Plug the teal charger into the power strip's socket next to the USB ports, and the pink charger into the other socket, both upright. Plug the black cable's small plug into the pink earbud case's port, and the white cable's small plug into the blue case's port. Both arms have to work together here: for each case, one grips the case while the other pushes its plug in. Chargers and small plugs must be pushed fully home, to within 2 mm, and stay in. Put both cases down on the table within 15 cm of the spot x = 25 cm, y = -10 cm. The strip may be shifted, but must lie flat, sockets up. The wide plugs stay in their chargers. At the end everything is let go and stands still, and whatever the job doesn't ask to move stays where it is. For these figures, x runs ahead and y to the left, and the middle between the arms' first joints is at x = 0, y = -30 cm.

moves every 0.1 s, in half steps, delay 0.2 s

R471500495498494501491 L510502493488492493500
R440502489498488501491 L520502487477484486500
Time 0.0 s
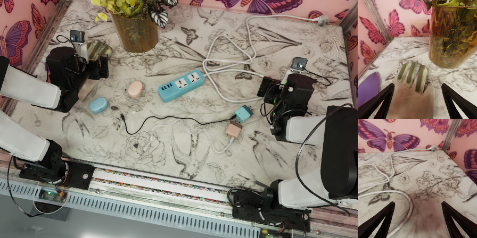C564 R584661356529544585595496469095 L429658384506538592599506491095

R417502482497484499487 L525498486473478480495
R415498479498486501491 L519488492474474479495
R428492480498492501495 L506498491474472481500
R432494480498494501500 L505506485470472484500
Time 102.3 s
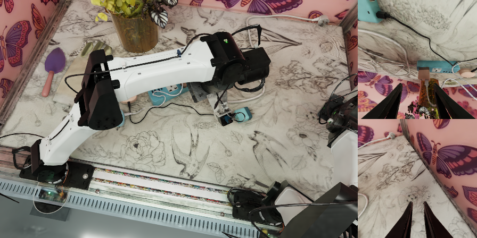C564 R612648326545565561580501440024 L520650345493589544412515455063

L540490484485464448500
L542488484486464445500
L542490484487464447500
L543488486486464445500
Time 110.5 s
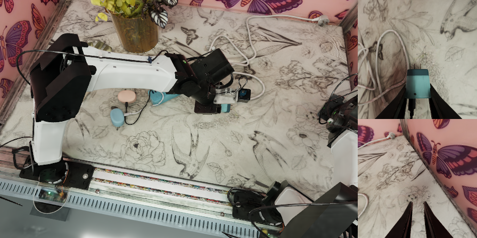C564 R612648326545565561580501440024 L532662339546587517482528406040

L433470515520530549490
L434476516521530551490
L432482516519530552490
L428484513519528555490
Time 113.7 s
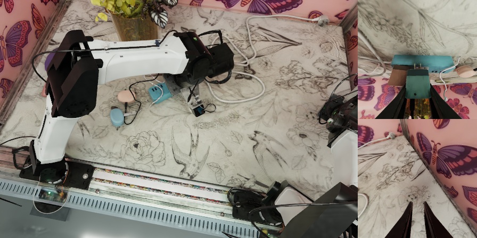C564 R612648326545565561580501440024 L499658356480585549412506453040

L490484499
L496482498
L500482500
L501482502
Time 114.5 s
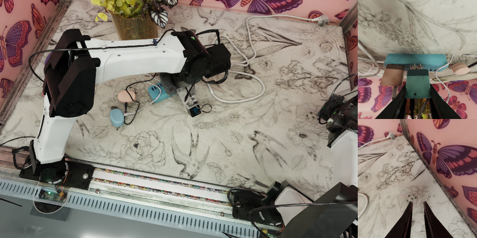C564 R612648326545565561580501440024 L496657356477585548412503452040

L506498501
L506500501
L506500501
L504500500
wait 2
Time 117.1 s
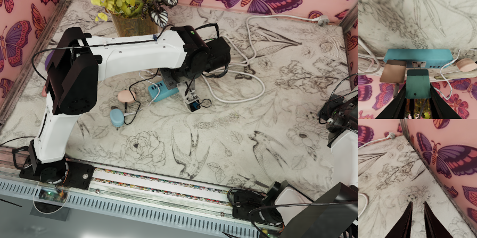C564 R612648326545565561580501440024 L496656360476583549412502453040

hold
L498498501
hold
L497500502
L499502503
L498504501
L500508500
L500512500498500501490
L500514500
L499518498497500502490
L499520498
L499518498
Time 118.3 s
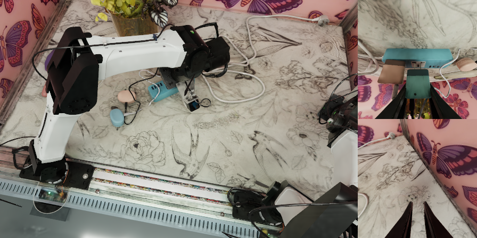C564 R612648326545565561580501440024 L496657360475583549412501452040

L500514500
L502512499
L502512499
L501512497
L502510499
L502510499
L501510497
L501508497
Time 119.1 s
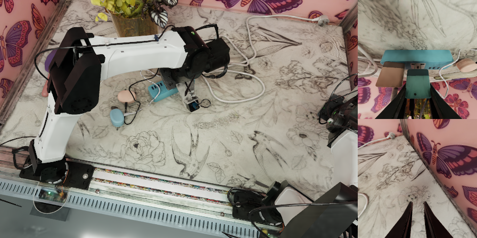C564 R612648326545565561580501440024 L495658360474584549412500452040

L501506497
L501504497
L501504497
L499502498
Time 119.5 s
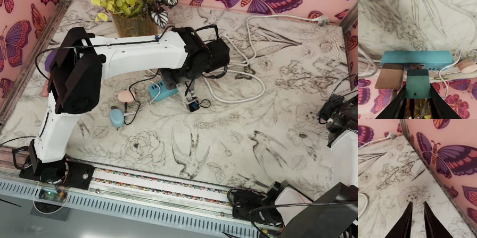C564 R612648326545565561580501440024 L495659360474584548412500452040

L499502498
hold
hold
hold
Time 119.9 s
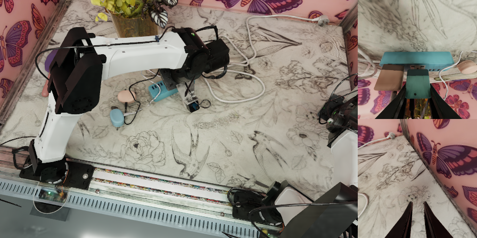C564 R612648326545565561580501440024 L496659360474584548412500452040

L502504499
L503510501501500502490
L503514501
L503514501
L503512501
L502516499
L501522497
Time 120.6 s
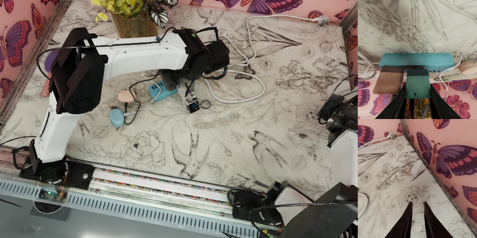C564 R612648326545565561580501440024 L496660360474584548412500452040

L500526496499500503490
L498530494497500502490
L498528497
L497528495495498503490
L497532492492498503490
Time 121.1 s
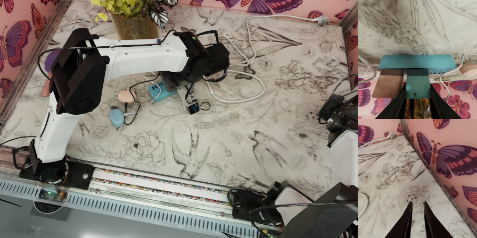C564 R612648326545565561580501440024 L496661360474583549412500453040

L497532492492498503490
L497532492492498503490
L497532492492498503490
L497532492492498503490
L497532492492498503490
L497532492492498503490
L497532492492498503490
L497532492492498503490
L497532492492498503490
L497532492492498503490
L497532492492498503490
L497532492492498503490
L497532492492498503490
L497530492492498503490
L501518497496500500504
L501504502500500500500
L500504500500500500514
L497504499500500500507
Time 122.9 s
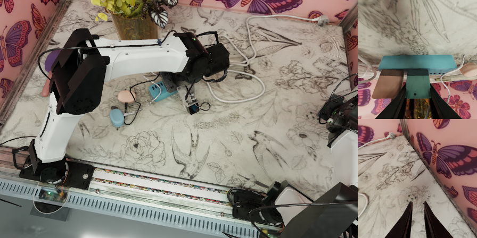C564 R612648326545565561580501440024 L496662360474583549412500453042

L497504499
hold
L497496499
L497490499
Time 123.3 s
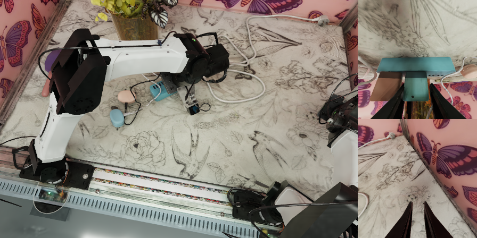C564 R612648326545565561580501440024 L496662360475584549412501453047

L496478498
L498466497
L498454497
L498444497
L502438489
L507436481
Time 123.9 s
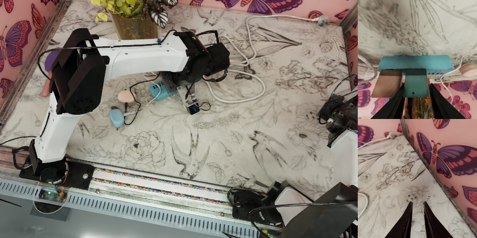C564 R612648326545565561580501440024 L496660360474584548412500453047

L517436463502500499507
L523440451502498499507
L518454455
L513464458500496500506
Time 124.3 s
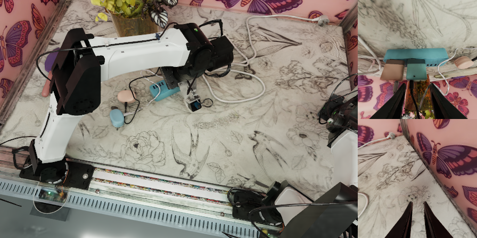C564 R612648326545565561580501440024 L499651356476584549411501454053

L505476463499496503506
L504474466
L505474471
L509476473503496501505
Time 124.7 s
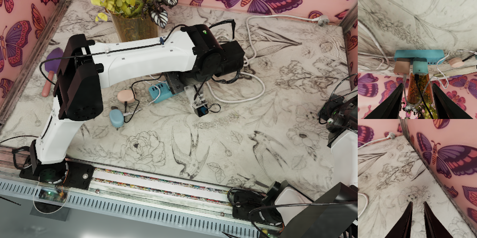C564 R612648326545565561580501440024 L501649352475584548411500454059

L508482476501496502505
L507484478
L506484480
L506482480
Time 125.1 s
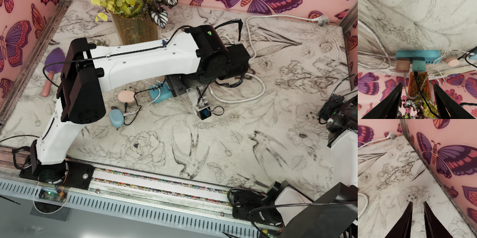C564 R612648326545565561580501440024 L503647348475584548412500453063

L506482480
L506484484
L502488489
L502492492
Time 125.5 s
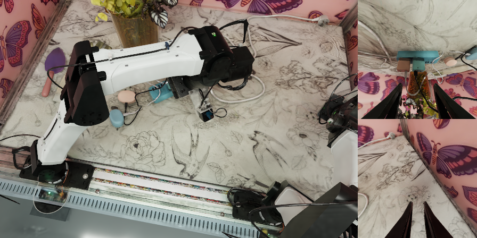C564 R612648326545565561580501440024 L504645346474584548412500453063

L501492494
L501492494
L503492493
L504494495
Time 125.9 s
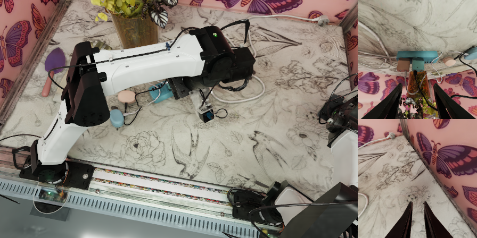C564 R612648326545565561580501440024 L503645346474584548412499452063

L502496496
hold
hold
hold
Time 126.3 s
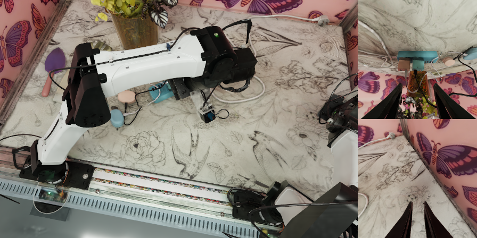C564 R612648326545565561580501440024 L504644345474584548412500452063

hold
hold
hold
hold
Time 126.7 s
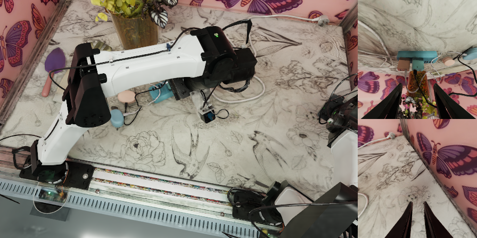C564 R612648326545565561580501440024 L504644345474584548412500452063

hold
hold
hold
hold
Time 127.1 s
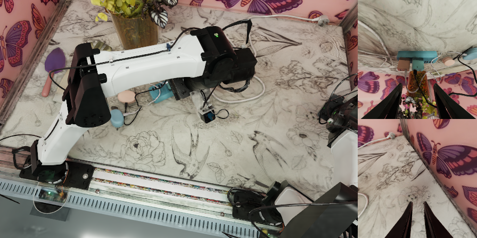C564 R612648326545565561580501440024 L504644345474584548412500452063

hold
hold
hold
hold
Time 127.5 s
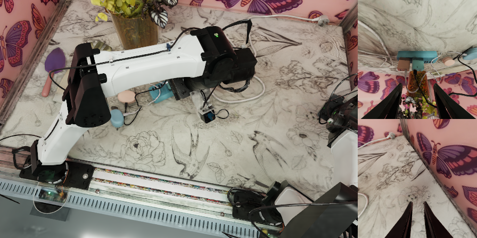C564 R612648326545565561580501440024 L504644345474584548412500452063

done
